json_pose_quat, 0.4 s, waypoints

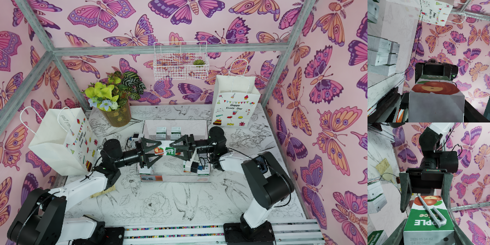R 271 -3 237, -9 100 2, 17 0 99, 49. L 279 54 228, 33 -94 -10, 19 -4 98, 73. Camera -133 -40 919, 62 -1 -78, -3 -100 -1
{"right": {"position": [0.271, -0.003, 0.237], "rotation": [0.093, -0.026, -0.700, -0.707], "gripper": 0.049}, "left": {"position": [0.279, 0.054, 0.228], "rotation": [0.669, 0.718, 0.182, 0.057], "gripper": 0.073}}

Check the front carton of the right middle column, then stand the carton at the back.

{"right": {"gripper": 0.038}, "left": {"position": [0.288, 0.054, 0.235], "rotation": [0.674, 0.709, 0.192, 0.074], "gripper": 0.059}}
